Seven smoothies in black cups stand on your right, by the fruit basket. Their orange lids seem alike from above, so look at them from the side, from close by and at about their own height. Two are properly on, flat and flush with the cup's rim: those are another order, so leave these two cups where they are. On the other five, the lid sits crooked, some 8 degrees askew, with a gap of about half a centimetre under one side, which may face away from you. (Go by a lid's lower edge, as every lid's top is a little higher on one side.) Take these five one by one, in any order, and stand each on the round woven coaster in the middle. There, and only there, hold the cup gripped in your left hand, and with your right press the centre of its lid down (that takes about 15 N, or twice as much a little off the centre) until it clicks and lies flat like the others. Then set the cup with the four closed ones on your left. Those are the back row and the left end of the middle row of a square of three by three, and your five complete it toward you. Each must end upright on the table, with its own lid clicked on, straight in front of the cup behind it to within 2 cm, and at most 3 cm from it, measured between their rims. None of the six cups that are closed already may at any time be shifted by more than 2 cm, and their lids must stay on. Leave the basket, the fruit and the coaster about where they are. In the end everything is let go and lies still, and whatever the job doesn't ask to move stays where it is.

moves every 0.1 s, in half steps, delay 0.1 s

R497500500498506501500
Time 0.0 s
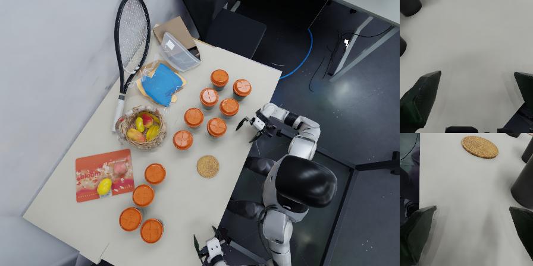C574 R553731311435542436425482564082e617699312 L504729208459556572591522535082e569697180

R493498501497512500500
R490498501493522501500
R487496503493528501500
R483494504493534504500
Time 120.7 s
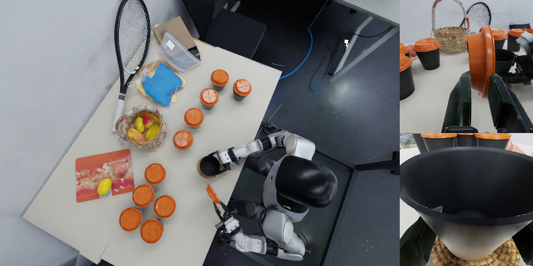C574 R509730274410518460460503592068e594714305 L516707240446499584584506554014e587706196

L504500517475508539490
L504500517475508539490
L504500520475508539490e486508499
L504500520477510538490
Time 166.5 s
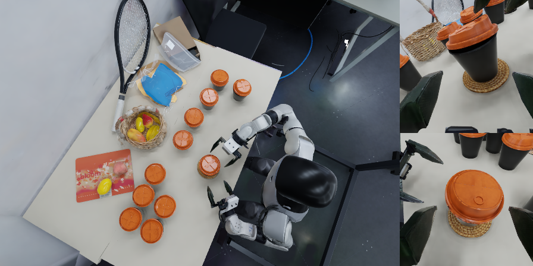C574 R520708280436548440431500572081e587692327 L518718257463513592588536530078e580713202

R492482506510492484500 L503514503507498474500
R491484505507494486500 L503512503507496474500
R490482503507494489500 L501514502508496475500
R491486505505498493500 L503510503506498482500
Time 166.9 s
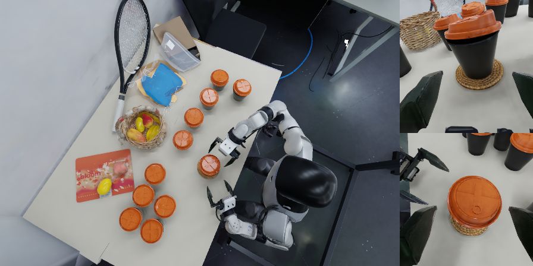C574 R519704279445557439426501567081e579686328 L518720257463515592592520534078e580713202

R494492508 L503514503506498482500
R495494509 L501518504505498478500
R494492508 L501516504505498481500
R494492508 L501516504503498482500
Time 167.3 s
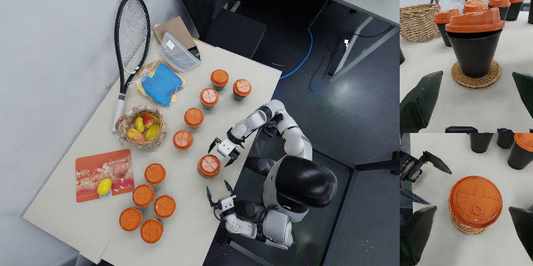C574 R519704279448559439425501566081e576685328 L518722257463515592593509536078e580714203

R494492508 L501516504504498483500
R492492506 L501514504503498487500
R494492505 L503508503502500493500
R495494504 L504506502
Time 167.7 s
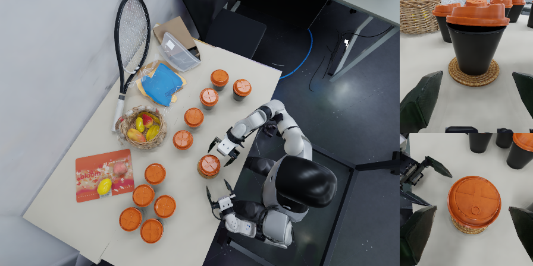C574 R518703280447559439425502566081e576685328 L517724258463516592593501537078e580714203

L503504500
hold
hold
hold
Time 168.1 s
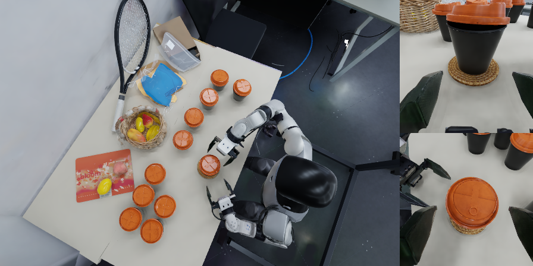C574 R518703280447559439426501567081e576685328 L518724258463516592593500537078e580714204

R499500498500500500460 L494512521
R496500495500500500460 L485522541
R492502494499500498460 L476524562
R492506491499500498460 L474522569
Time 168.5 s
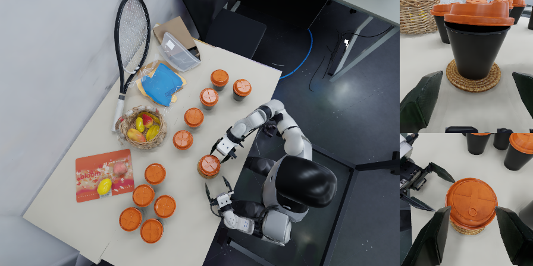C574 R517702280446559439426501567042e576685328 L516725262464515592593499537078e577716206

R491508489499500498464 L475518567
R489508491502500499480 L479516562
R488510489 L483510551
R488512489 L486508543
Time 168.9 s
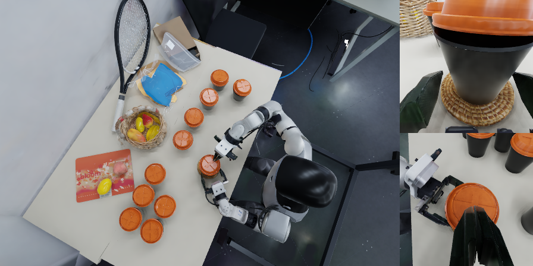C574 R516703278447558438425502567000e573685327 L511727273463515592593500537078e571719212

R487514490 L490506532
R488514492 L495504525
R489516493 L497502515
R492516494 L499502508
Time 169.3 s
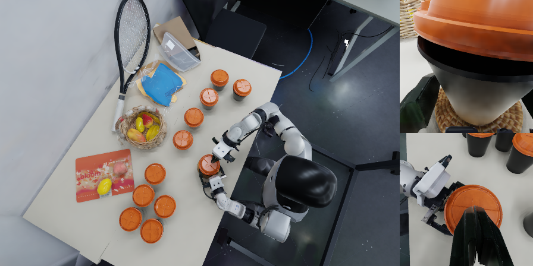C574 R514705276447559439426503567000e571686326 L509728278463516592593499537078e568720215

R493514495 L500500503498500501481
R495514497 L501500502498500501481
R497514497 L502498499498500501488
R497514497 L502500499498500501490
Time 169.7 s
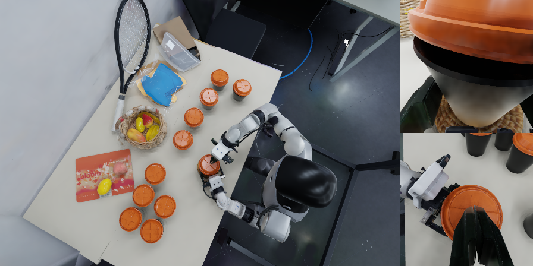C574 R513706276447559439426502567000e571687325 L509728278463516592593499537070e568720215

R500520497 L502500499498500501490
R500528497 L500500500498500501490
R503534500
R504536502
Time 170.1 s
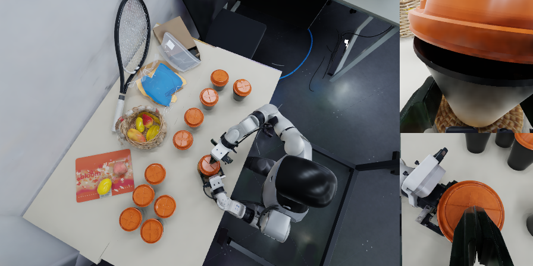C574 R513709276447559439426502567000e572689325 L509728278463517592593499537070e568720215

R508536506
R515542511
R516546513505500493500
R518552516505500491500
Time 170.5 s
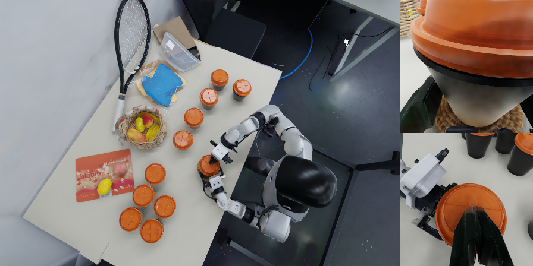C574 R512710275444553436425500566000e574690325 L509728278463517591593499537070e568720215

R517550517507502489500
R517546514508504488500
R511532509508504485500
R507516505508504485500
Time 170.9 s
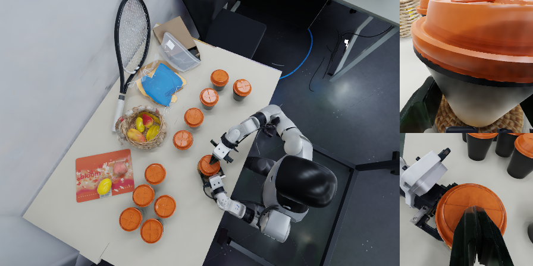C574 R512711276444551435424498565000e576691326 L509728278463517591593500537070e568720215

R505496496508504485500
R502480493505502488500
R503484497504502492500
R510478502
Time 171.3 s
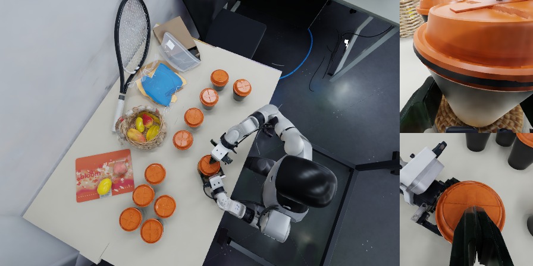C574 R512710276446559440425501567000e572689325 L509728278463517591593500537070e568720215

R518482509
R519478510
R519482507
R515486506
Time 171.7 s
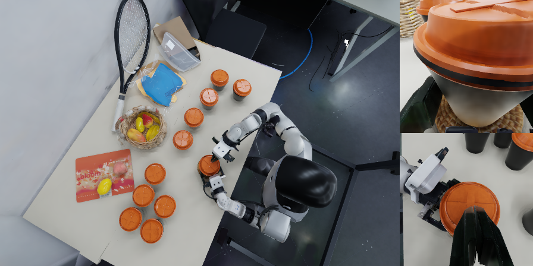C574 R514707278446559440426501567000e573687326 L509728278463517591593500537070e568720215

R515490506
R514490504
R514490504
R514492504
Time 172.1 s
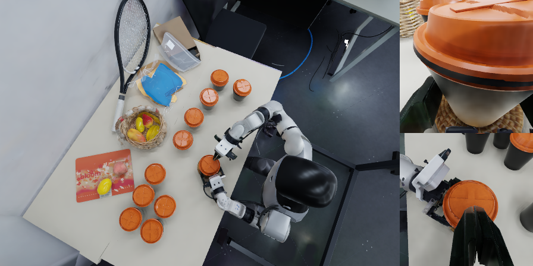C574 R516704279446559440426501567000e575686328 L509728278463517591593500537070e568720215

R510496502
R506500501
R503502497
R503502497
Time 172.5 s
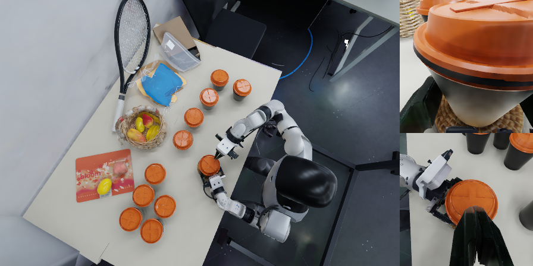C574 R517703280446559439426501567000e576685328 L509728278463517591593500537070e568720215

hold
R503502497
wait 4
R510500515497504500540 L500492500
R518500531498506501540 L500480500
